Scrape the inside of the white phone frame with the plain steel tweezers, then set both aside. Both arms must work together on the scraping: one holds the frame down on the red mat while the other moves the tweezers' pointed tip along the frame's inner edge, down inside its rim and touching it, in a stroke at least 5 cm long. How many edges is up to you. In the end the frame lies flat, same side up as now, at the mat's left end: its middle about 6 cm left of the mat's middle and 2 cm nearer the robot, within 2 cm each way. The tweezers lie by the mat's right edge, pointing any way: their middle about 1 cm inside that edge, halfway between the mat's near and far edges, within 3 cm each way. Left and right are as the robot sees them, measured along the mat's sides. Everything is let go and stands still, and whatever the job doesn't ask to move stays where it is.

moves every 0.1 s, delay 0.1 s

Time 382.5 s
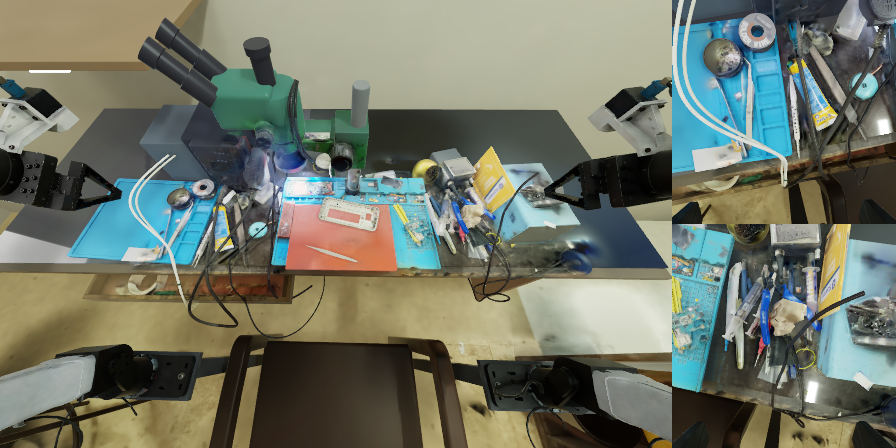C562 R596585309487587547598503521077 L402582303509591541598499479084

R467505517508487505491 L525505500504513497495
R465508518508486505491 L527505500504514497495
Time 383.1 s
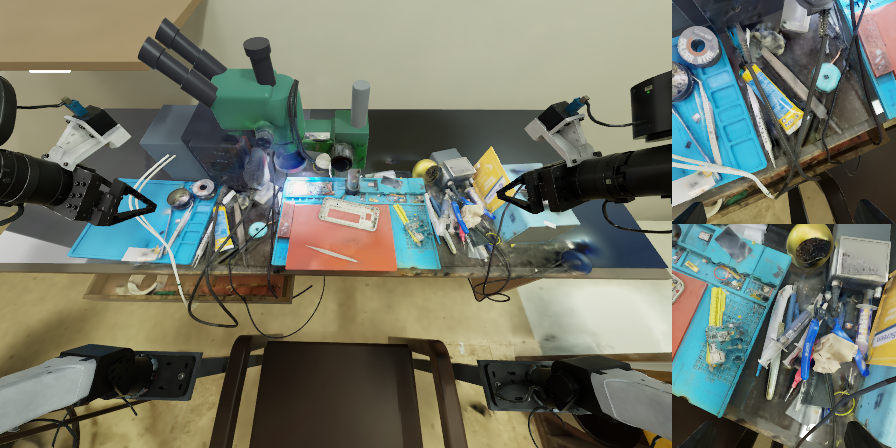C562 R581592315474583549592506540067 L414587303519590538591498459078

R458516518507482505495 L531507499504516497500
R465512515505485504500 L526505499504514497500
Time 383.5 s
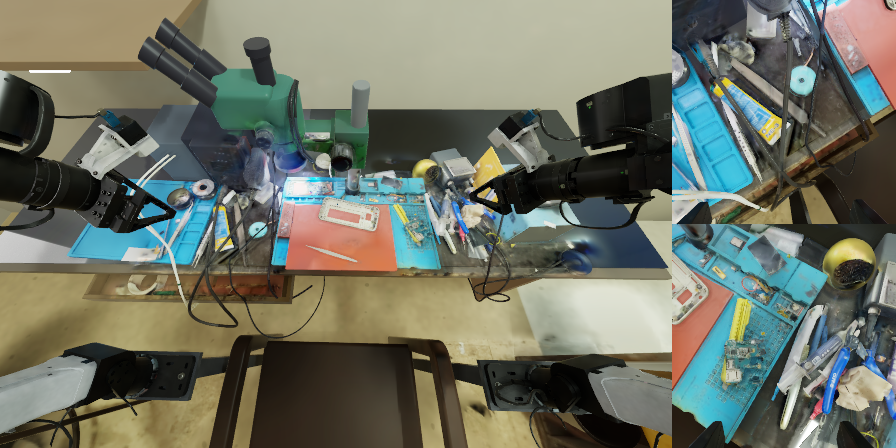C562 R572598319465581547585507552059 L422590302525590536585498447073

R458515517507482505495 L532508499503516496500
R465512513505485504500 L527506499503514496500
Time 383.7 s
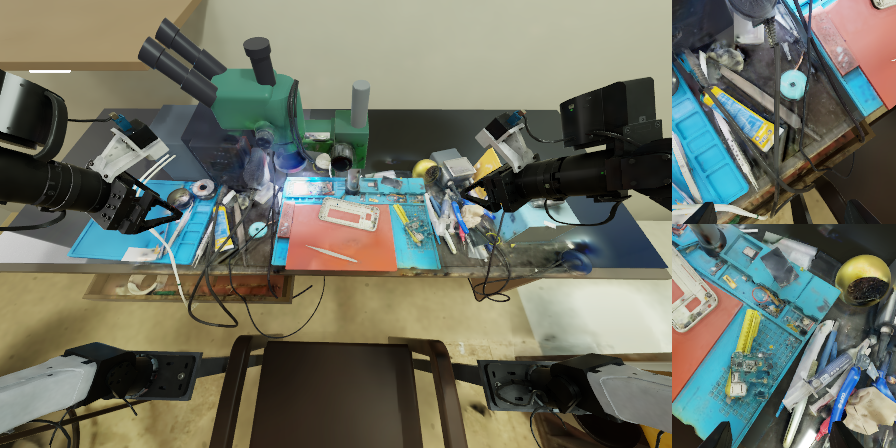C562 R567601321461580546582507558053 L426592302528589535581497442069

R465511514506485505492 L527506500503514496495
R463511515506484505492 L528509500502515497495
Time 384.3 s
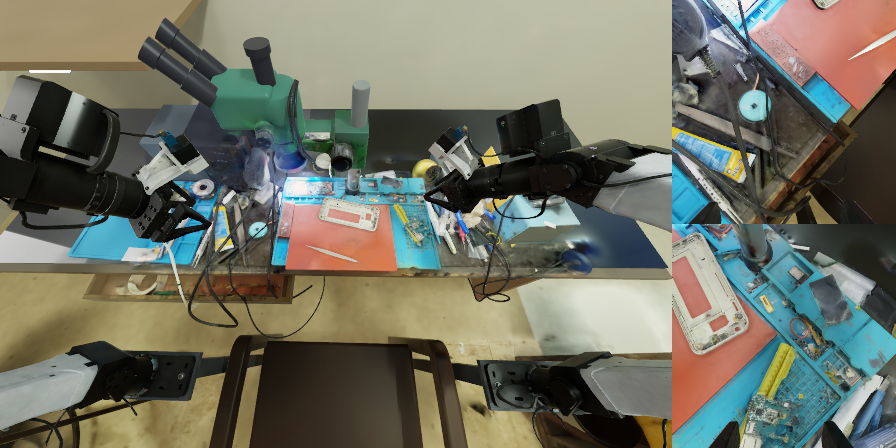C562 R552611327449577540568507573043 L438596301537588529567497426063

R456513515507481506500 L533512499502517496500
R463507514506484506500 L528510499501514497500
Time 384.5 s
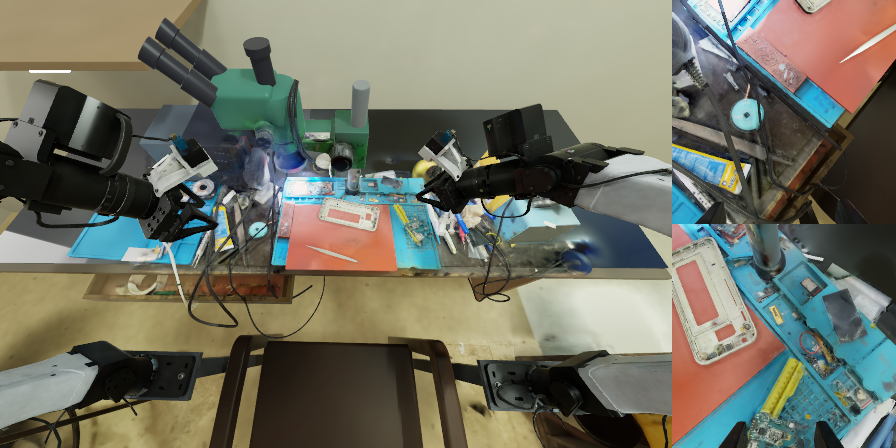C562 R547615329446576537563507578037 L442597301539588527562497421059

R463503515508483507491 L530510499501515496495
R461502516509480508491 L534512499501517496495
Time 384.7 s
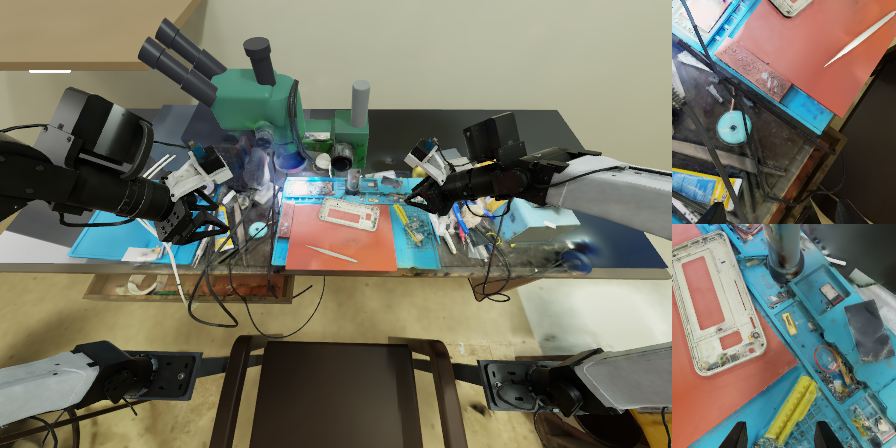C562 R543619330443575533557508582035 L446599301541588524556497417058

R461504515509480507495 L534512498501517496500
R463514511508479507495 L538514497501520496494
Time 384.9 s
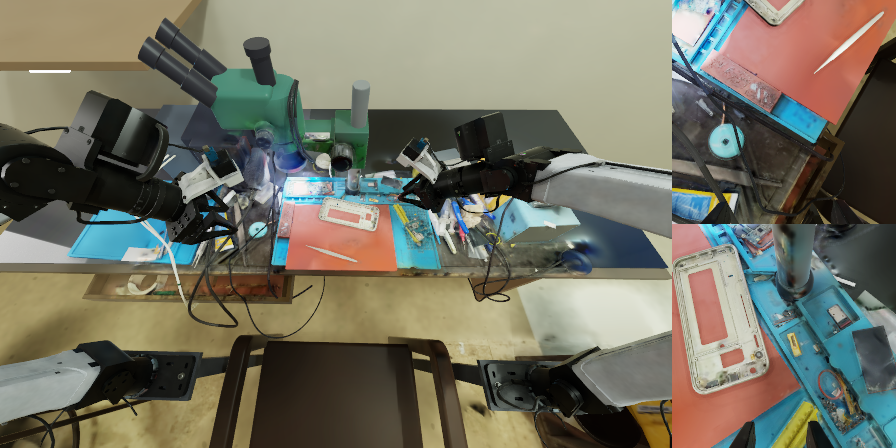C562 R538621333438573531550506586029 L450601301544587521549497413055

R465519508507479507500 L541514497502521495494
R471514508507482507500 L536511498502519495500
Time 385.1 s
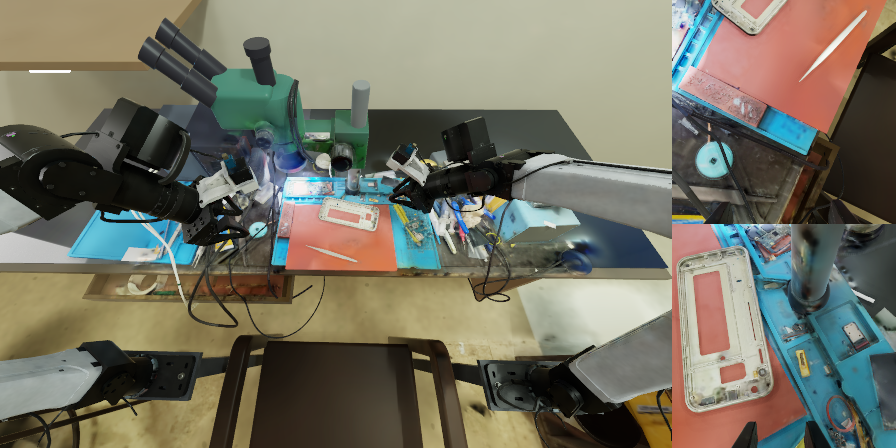C562 R534625334435571527543505590025 L456604300546587517541496409051

R476509505506484506500 L538511498502520495494
R481503503506486506500 L541509498502521494494
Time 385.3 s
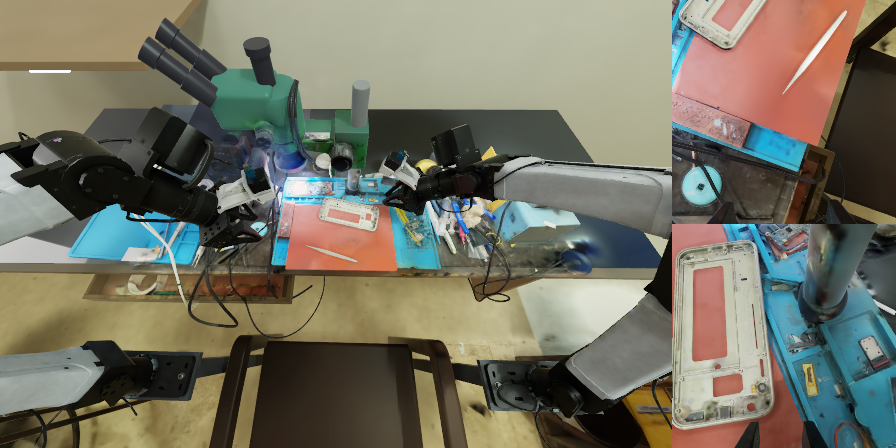C562 R531630335432570523536505593024 L461608299547587512532496405048

R484497503506488506500 L537505499502518494500
R487496501504491505500 L539505499503521493495
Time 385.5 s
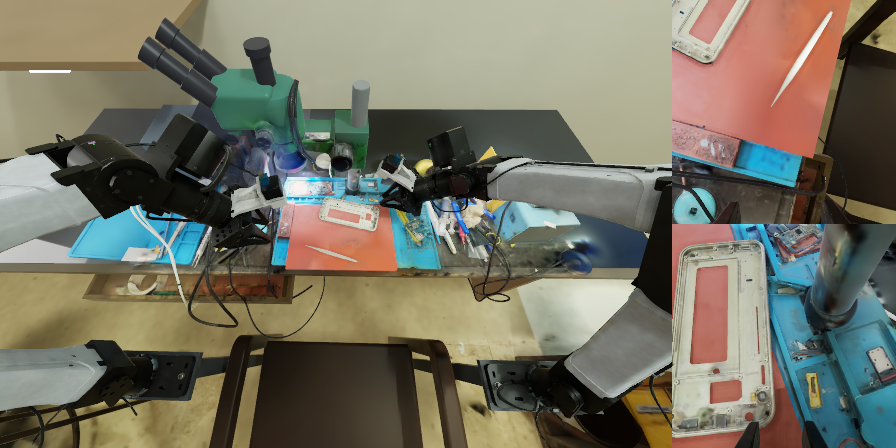C562 R529631336430569521532503595024 L466611299548587507523495403044

R490495500503493504500 L540506499503523493495
R491494501502495504500 L541510501503525493493
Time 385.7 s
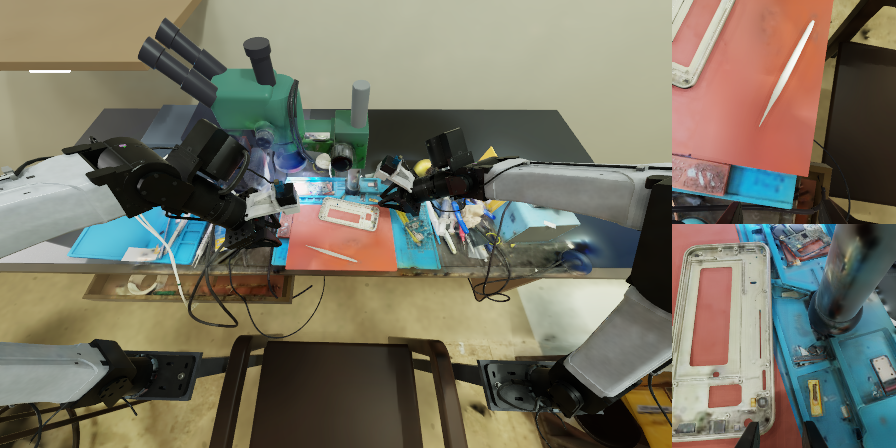C562 R528632336429568520529502596024 L471613299550587503514496401041

R492494501501496504500 L537512500502524494495
R492494501501496503500 L531511498501521494500
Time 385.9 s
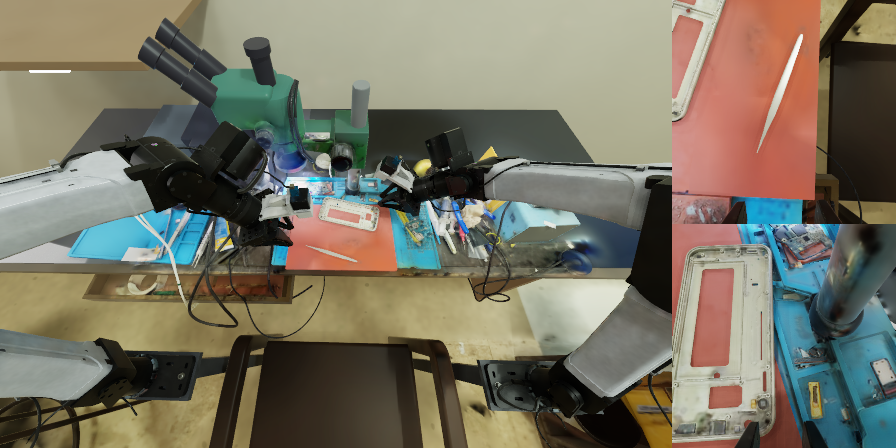C562 R528632336429567520528502596024 L477616299551586498502496400036

R494496500501497503500 L522503498501515494500
R496498499 L516503499501513494500
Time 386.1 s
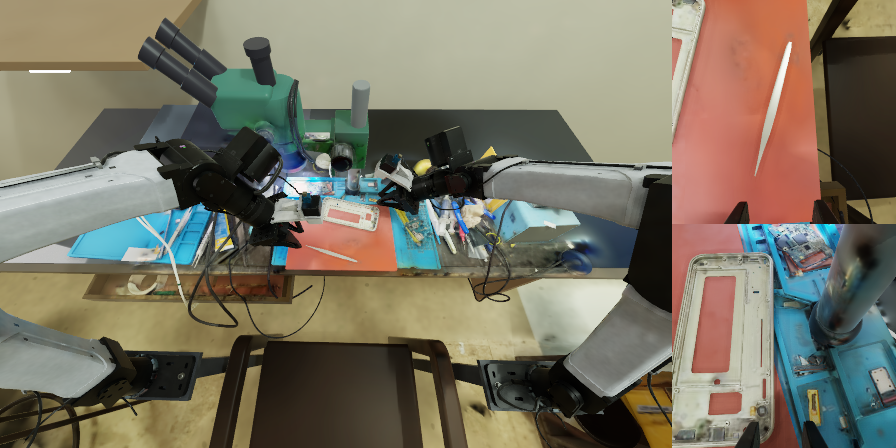C562 R527631336427566519527501596024 L480619299551586493493497400035

R498500498 L512503499501512494500
R499501498 L511506500500512495500
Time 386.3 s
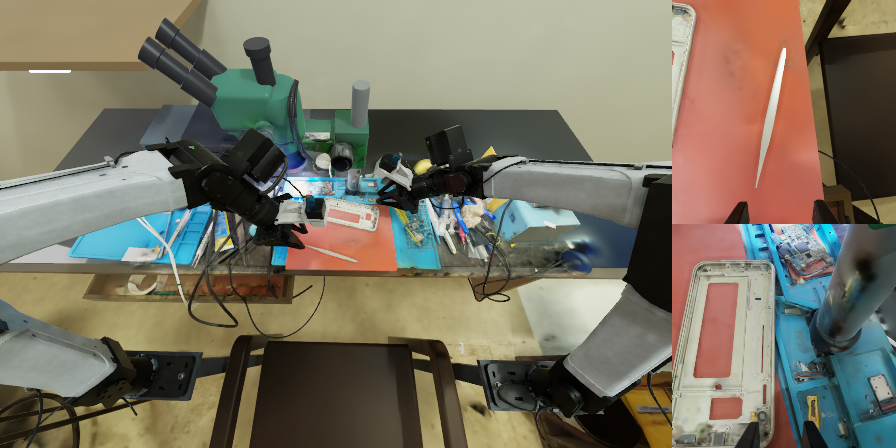C562 R526630336426565519526501597024 L482620299551585492488498401035

R499502498 L510506500499511495500
R500502499 L510505500499510495500
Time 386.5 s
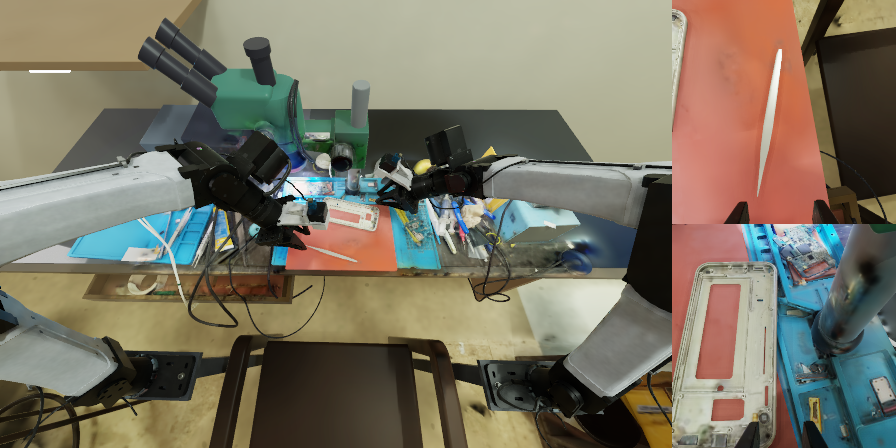C562 R526630336426565518525501597024 L483622300551585489483498401035

R500502499 L508501498499508496500
R501502500 L507501499499508496495
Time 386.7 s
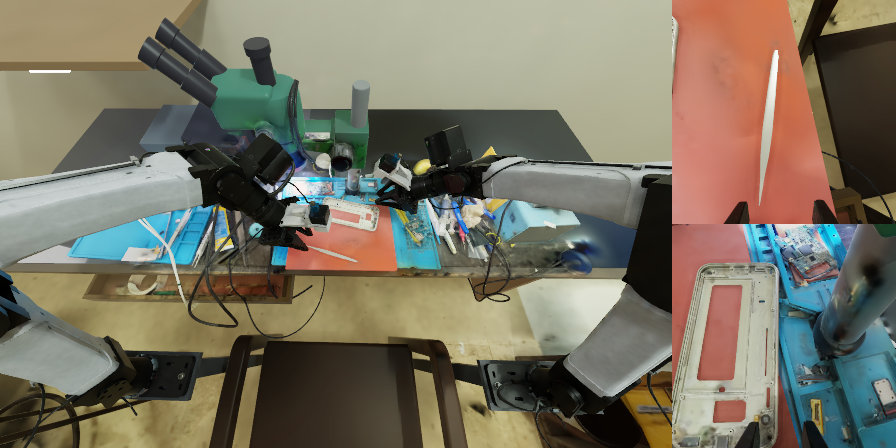C562 R526630336426565518525501597024 L484624300551585487479498402035

R501502500 L507502499499508496495
R501502500 L507503498498508496500
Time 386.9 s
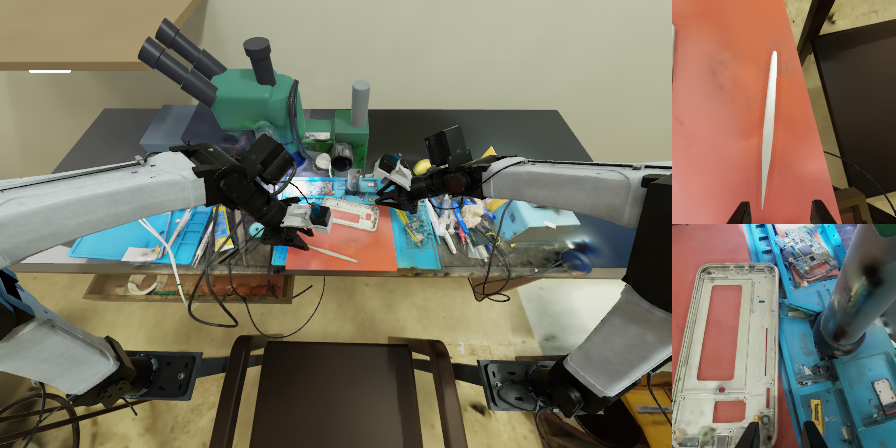C562 R526630336426565518525501597024 L484624300552585487476500403032

R501502500 L505502497498506497500
L504499497497504497500
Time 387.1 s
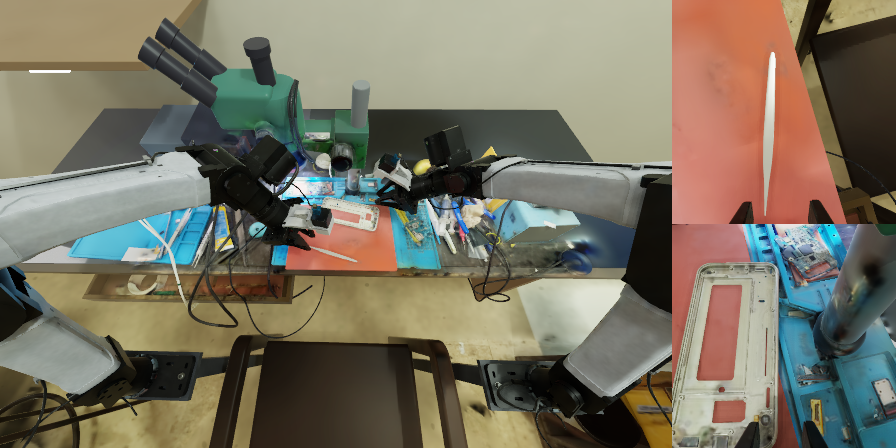C562 R526630336426565518525501597024 L485625300551585486473500404031

L503497498497503497500
L503496498497502497500
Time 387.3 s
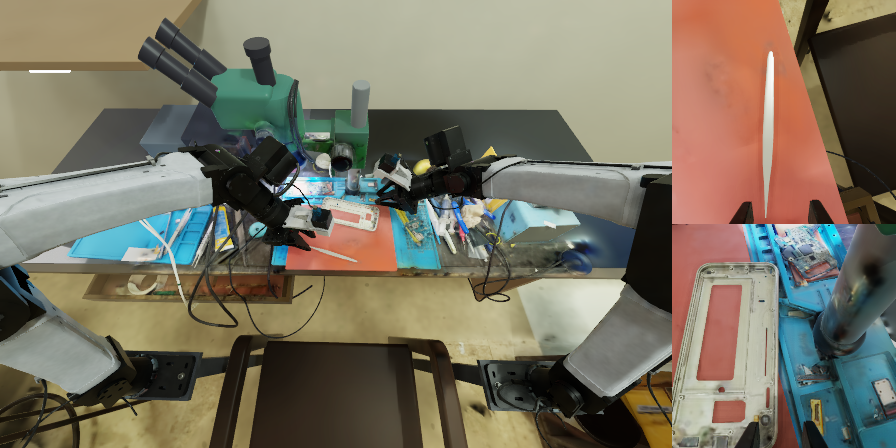C562 R526630336426565518525501597024 L485625300551584485472500404031

L503497497497502497500
L502498497497502498500
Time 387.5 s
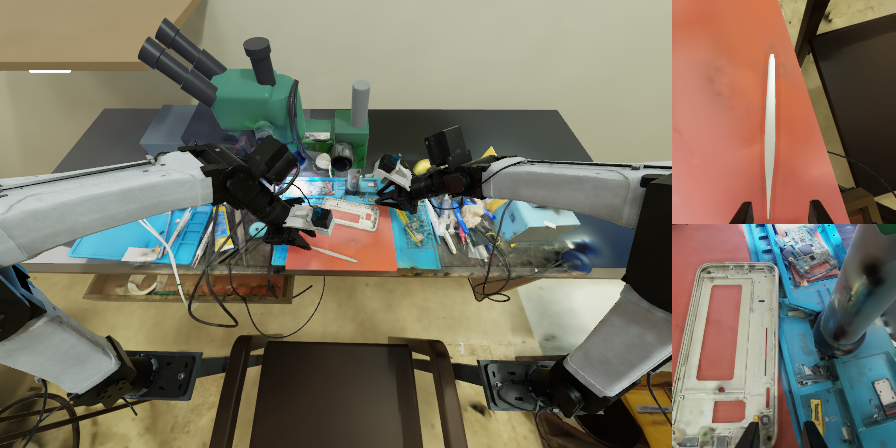C562 R526630336426565518525501597024 L485625300552584485471501404031

L501498497497501498500
L501499498
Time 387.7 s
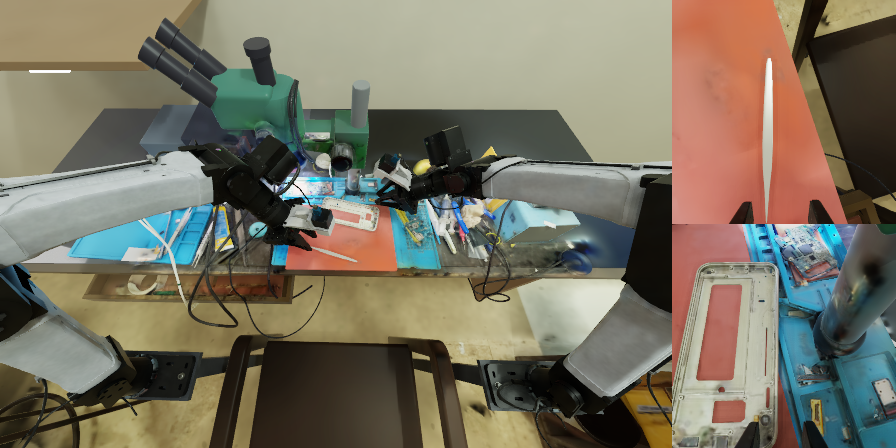C562 R526630336426565518525501597024 L486625300553583484470500404031

hold
hold
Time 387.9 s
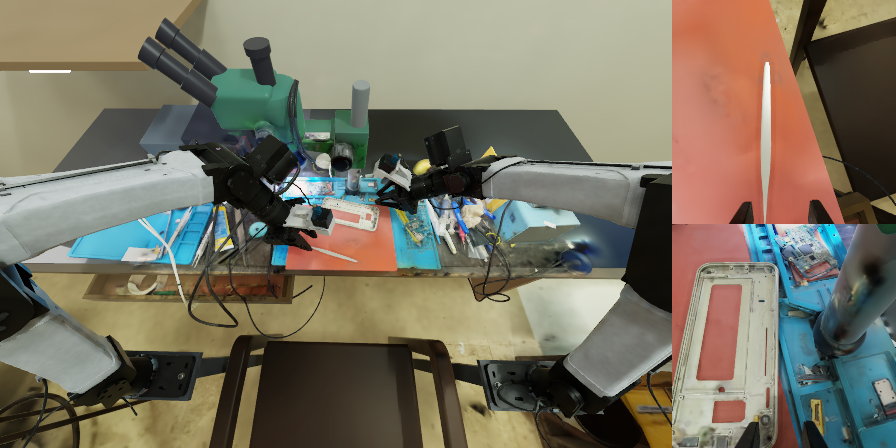C562 R526630336426565518525501597024 L486625300553583483470499405031

hold
hold
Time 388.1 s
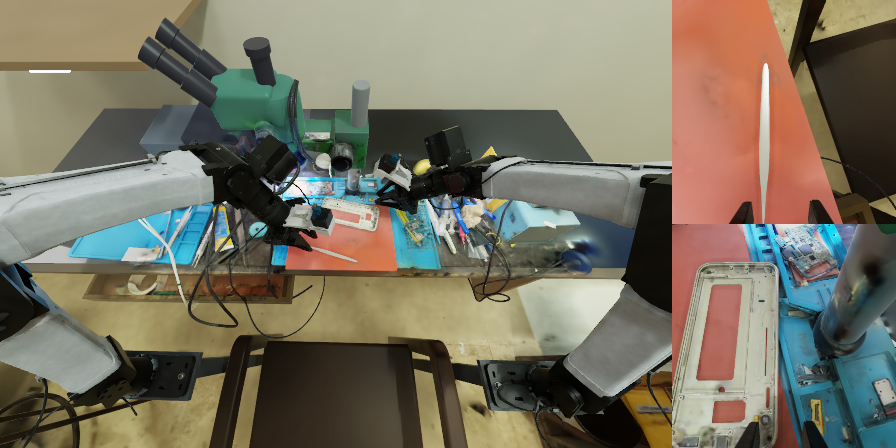C562 R526630336426565518525501597024 L486624299554583482470499405031

hold
R499513496498501498500 L503513500499500501500
R497525492497501497500 L507525499499499502500
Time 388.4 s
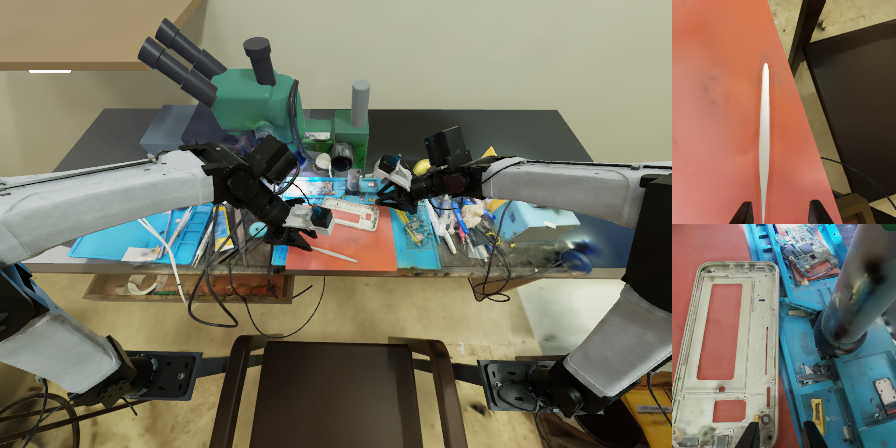C562 R526631336426565518525501597024 L486625299553583482470498405031

R497529492497501497500 L511536502
R497525495498502498500 L513541504501499502500
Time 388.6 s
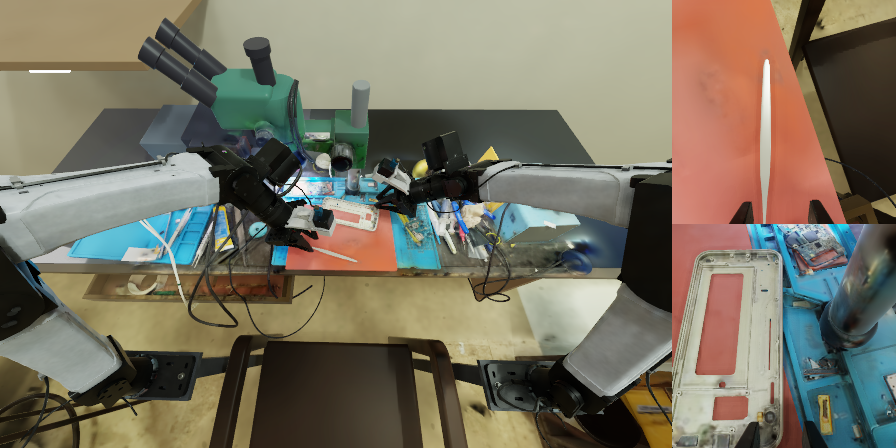C562 R526635334427566517525503597024 L487628300553583481470497405031

R497516501 L511536504
R500516502 L509530503502499502500
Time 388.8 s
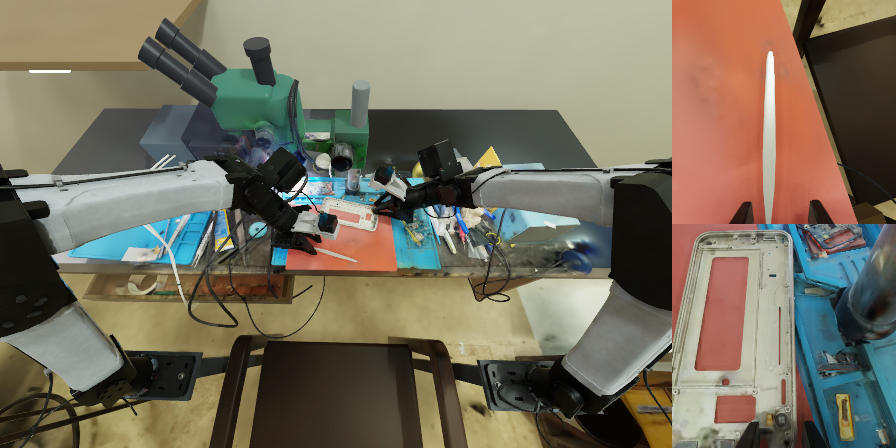C562 R525638333427566517525503597024 L488634301552583480470496405031

R501515500 L505522503503498501500
R503515498498502497500 L502520502503498501500
